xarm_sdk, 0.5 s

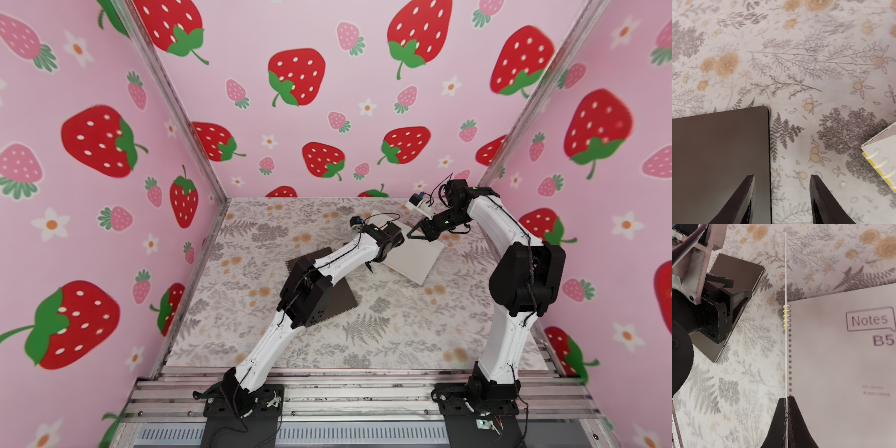R 431 -188 157, 9 68 -73, 74 -54 -41, 2. L 424 19 74, 53 41 -75, 30 -91 -28, 40. Camera -51 64 799, 64 0 -77, -1 -100 0
right.set_servo_cartesian([431.3, -187.9, 156.9, -150.9, -33.3, 36.9])
right.set_gripper_position(18)
left.set_servo_cartesian([423.5, 18.9, 74.3, -159.4, -37.0, 5.7])
left.set_gripper_position(358)

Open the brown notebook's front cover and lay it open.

right.set_servo_cartesian([477.4, -178.5, 159.9, -148.7, -33.4, 31.2])
right.set_gripper_position(0)
left.set_servo_cartesian([406.3, 34.9, 53.1, -139.6, -36.0, -3.3])
left.set_gripper_position(354)
